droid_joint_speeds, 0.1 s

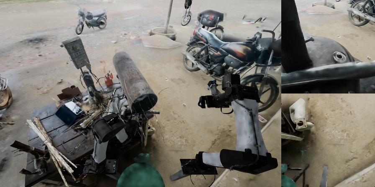R joints -12 77 97 -85 -7 -12, 273 -347 302, 44 3 -90, 3 -100 -2, 95. L joints -46 114 26 71 -31 -8, 343 75 62, 94 -24 -24, -25 -97 -2, 43. Camera -124 41 850, 66 1 -75, 0 -100 -2

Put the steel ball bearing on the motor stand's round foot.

[0.00, 0.00, 0.00, 0.00, 0.00, 0.00, 0.00, 0.21, -0.83, -0.72, -0.22, 0.32, 0.02, 0.41]
